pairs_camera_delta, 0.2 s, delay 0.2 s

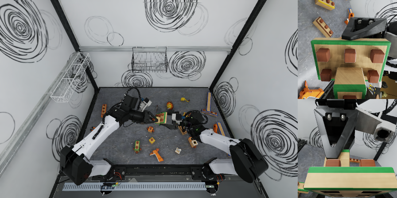R 83 118 729, -99 -13 7, 14 -93 33, 63. L 32 123 702, 86 29 42, 48 -23 -84, 32. Camera 886, 1 -64 -77

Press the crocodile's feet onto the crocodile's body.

R: position x=+0 y=+1 z=-1 rotation rx=+0.0 ry=-0.4 rz=-0.4 grip=-13 | L: position x=+0 y=+4 z=-1 rotation rx=-0.1 ry=+0.6 rz=+0.3 grip=-14
